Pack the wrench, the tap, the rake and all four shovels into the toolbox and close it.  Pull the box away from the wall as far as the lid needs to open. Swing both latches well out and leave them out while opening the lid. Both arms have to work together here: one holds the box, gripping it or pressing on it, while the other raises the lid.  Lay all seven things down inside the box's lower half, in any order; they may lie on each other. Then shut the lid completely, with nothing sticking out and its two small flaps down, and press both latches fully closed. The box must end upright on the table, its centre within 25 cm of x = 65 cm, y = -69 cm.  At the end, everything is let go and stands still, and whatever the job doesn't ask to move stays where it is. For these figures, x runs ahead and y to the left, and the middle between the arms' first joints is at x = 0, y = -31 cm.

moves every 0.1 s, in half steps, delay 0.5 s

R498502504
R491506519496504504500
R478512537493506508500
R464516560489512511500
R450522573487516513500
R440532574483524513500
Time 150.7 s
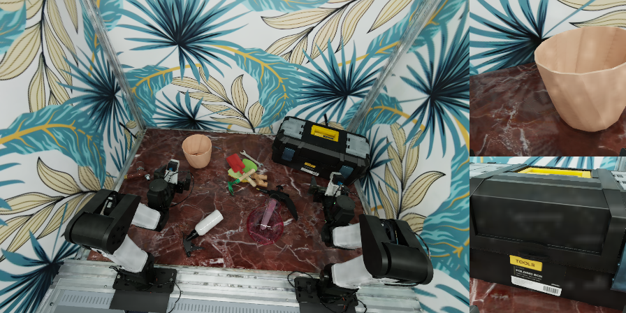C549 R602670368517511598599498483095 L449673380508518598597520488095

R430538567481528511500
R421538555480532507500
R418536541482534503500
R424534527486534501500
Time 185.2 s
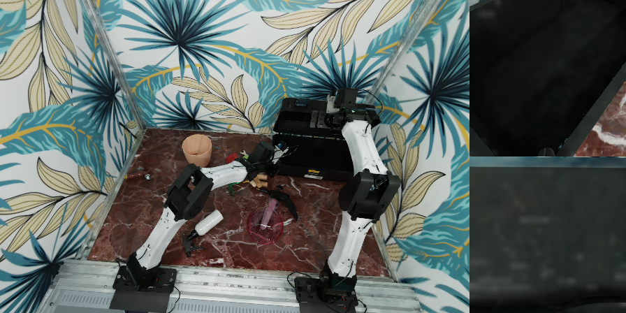C549 R604639423512566574599498486095 L561677392571551548557499418000

R516472537518502501500 L491520489495500510500
R516472537518502501500 L491520489495500510500
R518472537518502501500 L491520489495500510500
R518474535518502501500 L491520489495500510500
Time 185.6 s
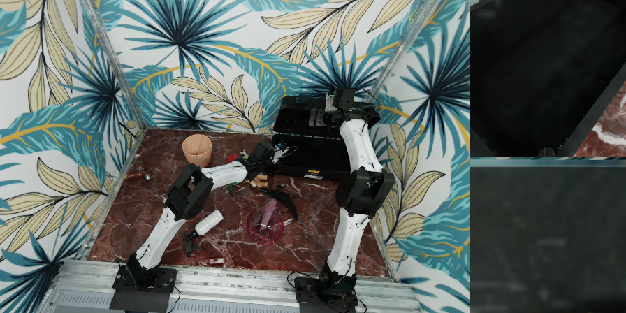C549 R604640427512565575599498486095 L561677392571551548557499418000

R516474529516502501500 L491520489495500510500
R515474523516502501500 L491520489495500510500
R517474519514502501500 L491520489495500510500
R517474517514502501500 L489520489495500510500
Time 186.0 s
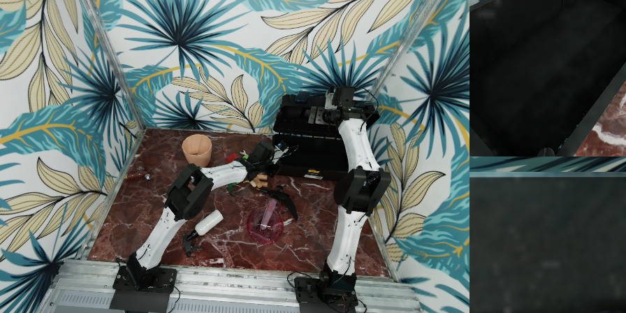C549 R604639430512562577599499486095 L561677392571551548557499418000

R517474517514502501500 L491520489495500510500
R515474517514502501500 L491520489495500510500
R515474515512502501500 L491520489495500510500
R513474511510502499500 L491520489495500510500
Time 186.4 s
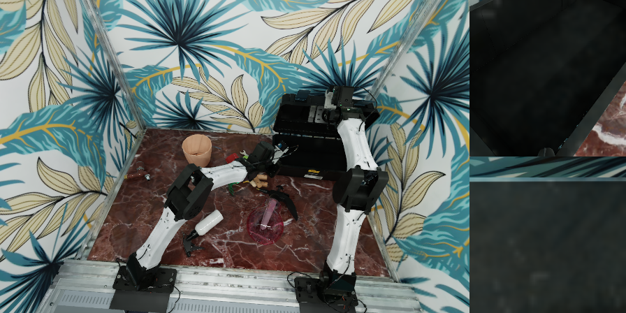C549 R604640432511561578599499486095 L561677392571551548557499418000

R512476505508504500500 L491520489495500510500
R512478501508504500500 L491520489495500510500
R508480500506502500500 L491520489495500510500
R506484498 L489520489495500510500
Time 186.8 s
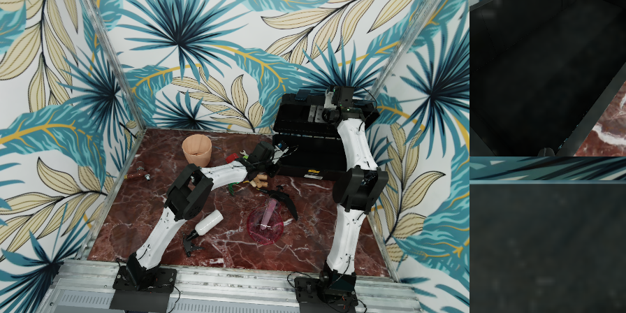C549 R604639433510560580599500487095 L561677392571551548557499418000

R502488496 L491520489495500510500
R498490494 L491520489495500510500
R498490494 L491520489495500510500
R498492494 L491520489495500510500
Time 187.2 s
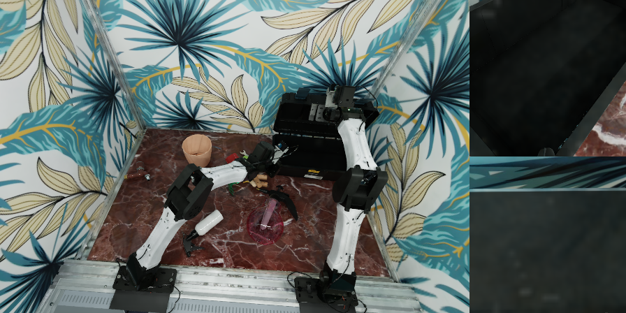C549 R606638435511557581599501487095 L561677392571551548557499418000

R498492494 L491520491495500508500
R498492494 L491520491495500508500
R498492494 L491520489495500508500
R498492494 L491520491495500508500
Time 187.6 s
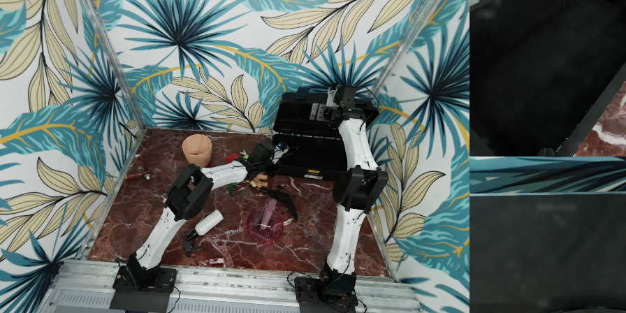C549 R606638435511557581599501486095 L561677392571552548557499418000

R498492494 L491520491495500508500
R498494494 L491520489495500508500
R498494496 L491520489495500508500
R498498496 L491520491495498508500
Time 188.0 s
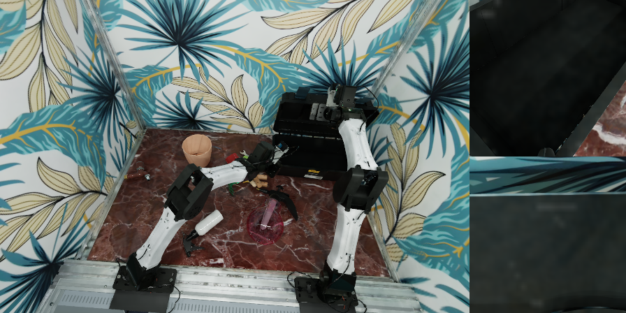C549 R606638435511557582599501486095 L561677392571552548557499418000

R498504500 L491520491495498508500
R496504500 L491520491495500508500
R496504500 L491520491495500508500
R496504500 L491520491495500508500
R498504500 L491520489495500508500
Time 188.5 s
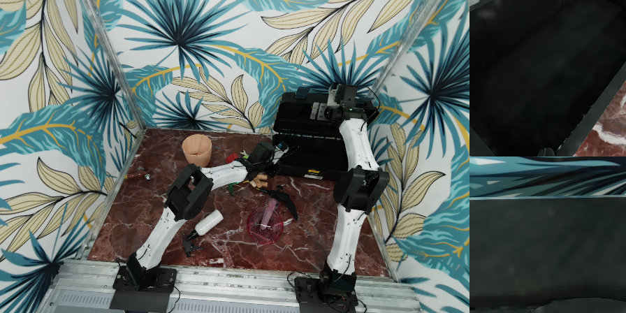C549 R606636434511556582599501486095 L561677392571552548557499418000

R498504500 L491520489495500508500
R498504500 L491520489495500508500
R498504500 L491520491495500508500
R498504500 L491520491495500508500
R498504500 L491520491495500508500
R498506502 L491520489495500508500
R498506502 L491520491495500508500
R495492476 L491490489495498508500
R491480452 L489460489495498508500
R488474437 L489440489495500508500
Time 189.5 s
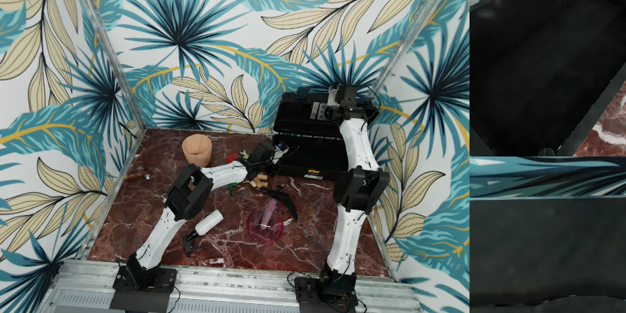C549 R606636434511556582599501486095 L561677392570552548557499418000

R478474429496504504460 L475420480496496504500
R466490430492506506460 L458400471502492500500
R459518428485510511466 L446380467506488496500
R461538448481506509486 L465366490515488485500
R474548470482504505493 L500328524530488470500
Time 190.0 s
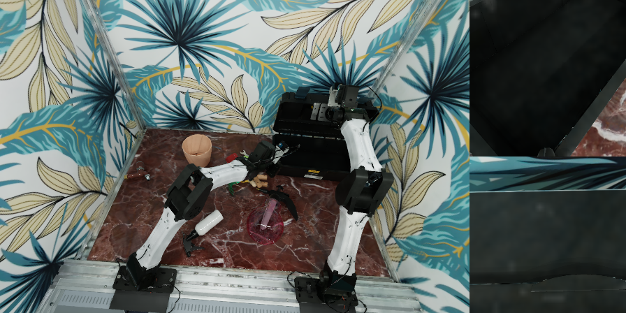C549 R606632429511556582599501486095 L561677392568556547557499418000

R491554483482504503500 L521314543538490462500
R497560486480504501500 L527320546538492460500
R495554488482502501500 L529328544538492460500
R495552488482502499500 L529330544538494460500
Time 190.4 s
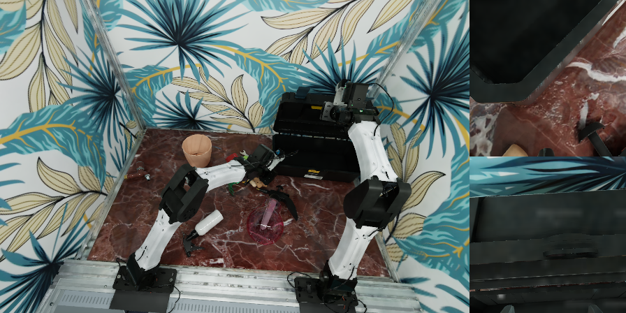C549 R601623419512553584598505483043 L550686380556574536558496418000

R495550488482500499500 L529328546538494460500
R495546490484500499500 L531330544538494460500
R494536492488500501500 L531352542534496464500
R473532482486504507500 L504370526526494472500
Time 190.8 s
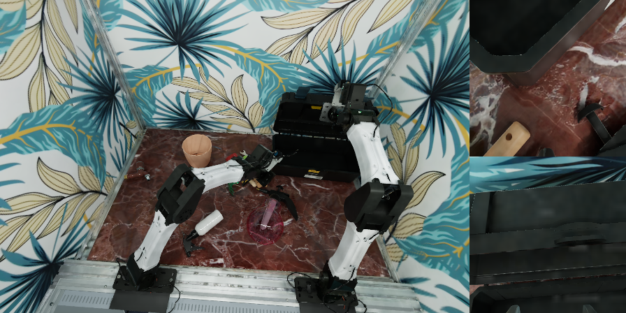C549 R600624418512554583598506482042 L549684380555574537559497419000

R452528471487510513500 L476394507519492481500
R435524460485514519500 L449414491513490487500
R450510463489514515500 L455442491509492491500
R459500460493518516500 L448468497506496500538
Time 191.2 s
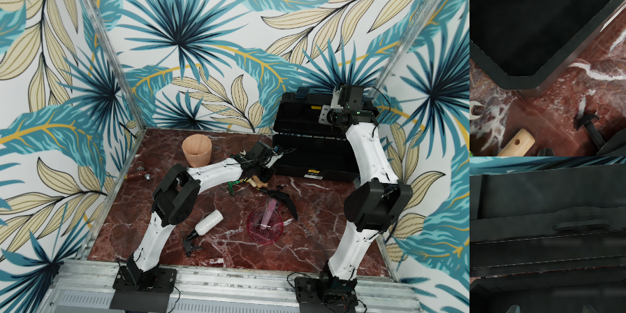C549 R600628416513559580598505481042 L550672382560567544560498420000

R465500458493520516500 L434488506500498506538
R457504455491522519500 L414500505497500514525
R464502464493516514500 L430498504499502512500
R462506464491518515500 L434496502499506512500
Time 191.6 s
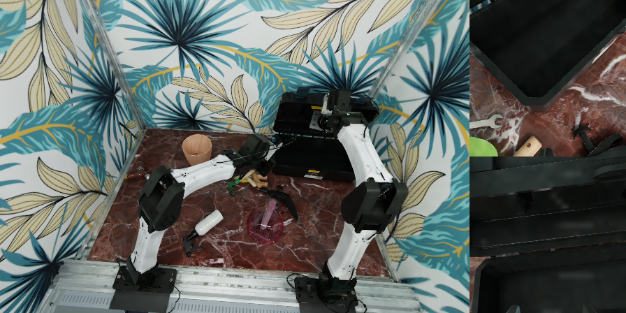C549 R590635412511567574597509478042 L545657379563560549562500422000

R461510460489520517500 L432504500497510514500
R453512457487520519500 L420514499493512518500
R464506464491516515500 L432514502495512514500
R464506464491518515500 L434512498495514514500
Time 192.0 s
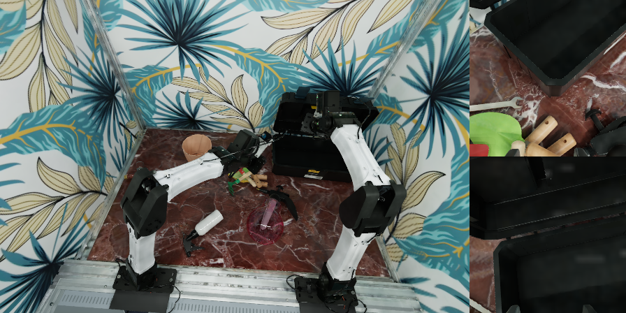C549 R582636407511571569594515470042 L533654380557564552566502425038

R462506462491520515500 L432512494495516516500
R451510459489522517500 L422512495493516518500
R460506466491518513500 L436512498495514514500
R462508468491518513500 L436510496495514514500
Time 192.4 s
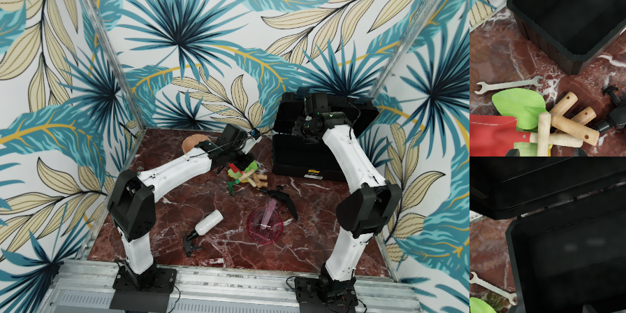C549 R573640402510577563591520462042 L521653381552569549565505424038

R462512472491520513500 L434510496495516516500
R452516471489520513500 L424506497493516516500
R461514478491518511500 L436500502497514512500
R459522483489518509500 L438494504497514512500
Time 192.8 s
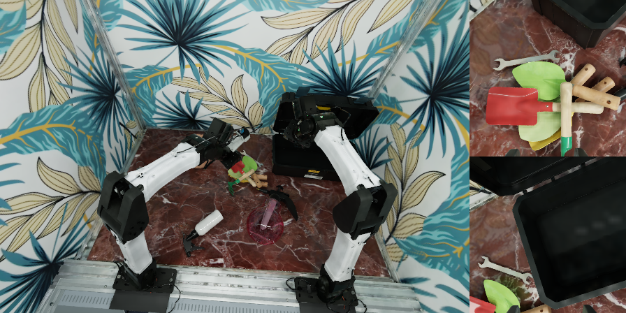C549 R565643396508581558586523455042 L508653382547575546563508422038

R457536485487520509500 L438492502499516512500
R447546481483520509500 L426490503497516514500
R457540485484516507500 L438494504499514510500
R459538487486518505500 L440496504497516510500
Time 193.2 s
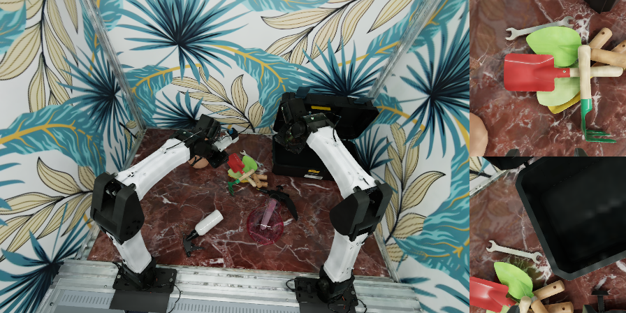C549 R557644391506584554581527448042 L495655381540582540560510420038

R457538487486518505500 L438502502497518512500
R447542483484518507500 L428504503495518514500
R457538487486516505500 L440508506497514510500
R459542485484516505500 L440516504495514512500
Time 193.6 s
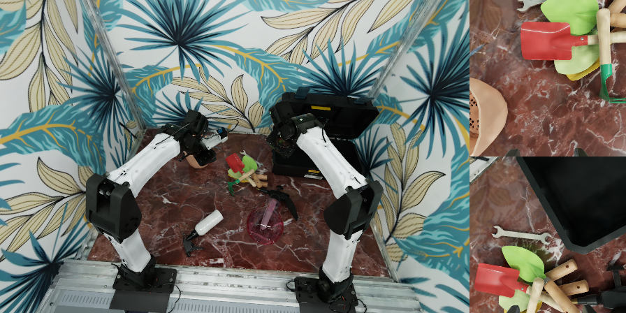C549 R548648387505588548576527441042 L483654382534586537557512419038

R457542485484518505500 L436522506493516512500
R445546481482518505500 L424526509493514516500
R453542483484514505500 L437526512495512512500
R455546481482514505500 L438540510493514514500
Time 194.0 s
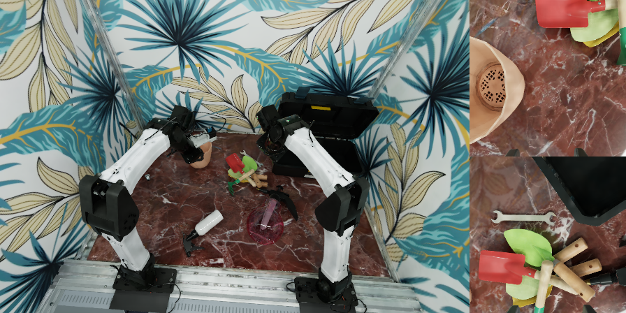C549 R540652385505590542571527435042 L471654382529590534553515416038

R455546479480514505500 L435548512491514517500
R445548479480516507500 L421554513489514519500
R453546479482512505500 L433550512489510515500
R460546476480512503500 L435550512491512515500
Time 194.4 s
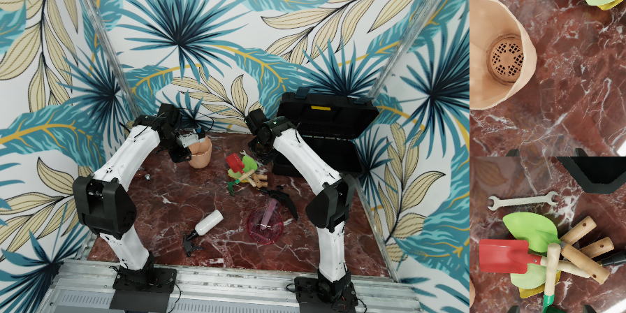C549 R531657383505592538565526429042 L460654381523592531549517414038

R465542478482512503500 L433548512491512515500
R461540480482512505500 L419554513491512517500
R469540478484510503500 L433550510489510515500
R483534481486506501500 L433552510489512515500
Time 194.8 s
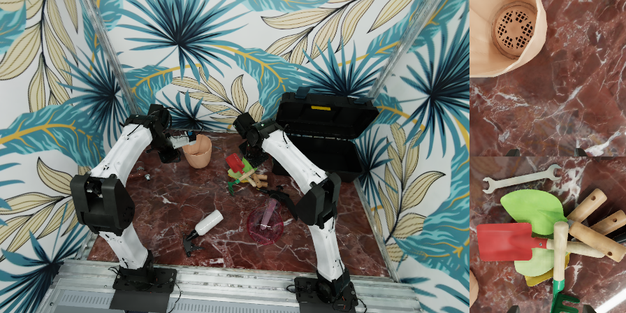C549 R523661381503594533560525424042 L448658382516595527545517412038

R495526486488504499500 L430554508489514517500
R503522492490502497500 L419556511489512517500
R504520494490502497500 L429550510491510515500
R504520496492500497500 L429550512491510515500
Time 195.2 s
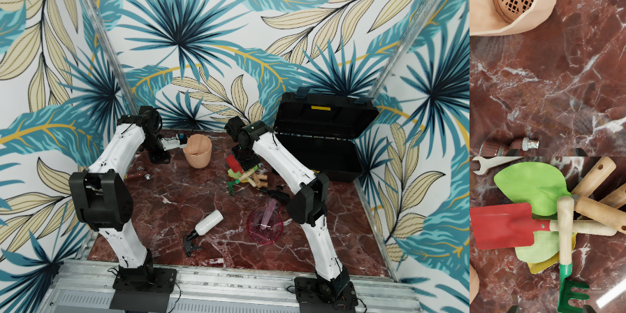C549 R517665379501596529555523420042 L437662382509597524542519411038

R502522496492500497500 L427550515493512514500
R504520494492500497500 L415554515491512517500
R504514496494500496500 L427548517493510514500
R502506500 L427548517493512514500
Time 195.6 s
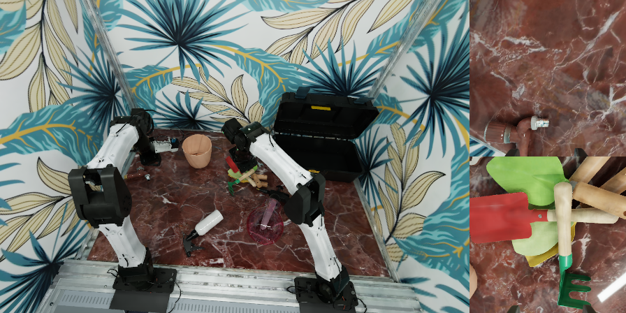C549 R516665378501596527553523419042 L426666382502598520538518409038

R502498502 L427546519495512514500
R502496502 L423548519495512514500
R502496502 L425548517495510514500
R502496502 L439544516495510512500
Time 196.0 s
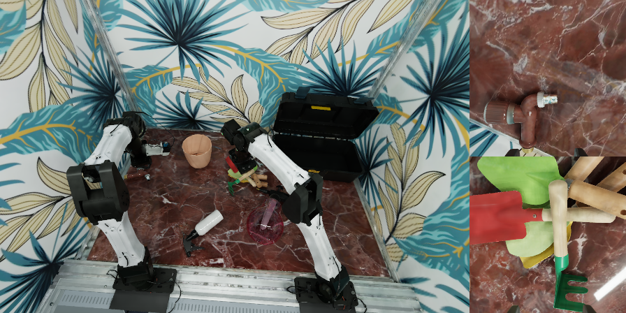C549 R516668377503597524554519418042 L415671382495599516534517407038

R502496502 L449538517495508510500
L457536517497508508500
L463534514496506506500
L467534512496506504500
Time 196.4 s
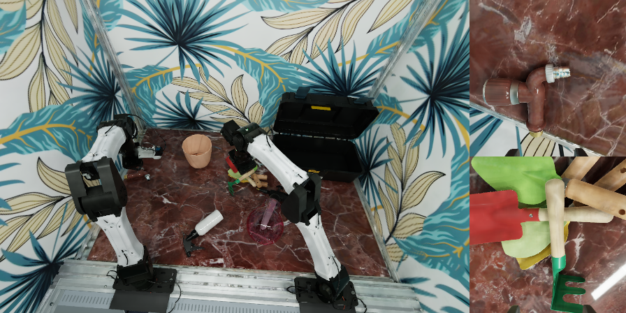C549 R516668377503597523554518418042 L404675382488598514529517406038

L471536512496504502500
L473536512496504502500
L473534512496504502500
L475532512496504502500
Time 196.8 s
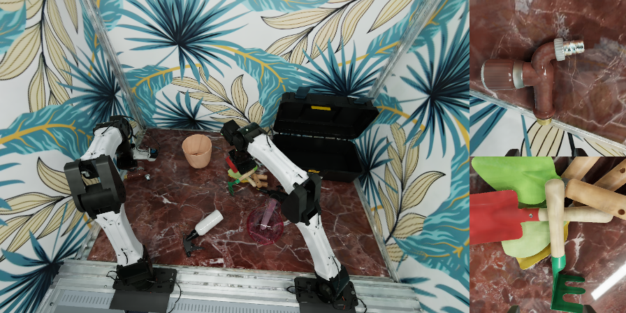C549 R516668377503597523554518418042 L398677383483598513526517405038

L479532511
L485530509
L489530509
L491530509
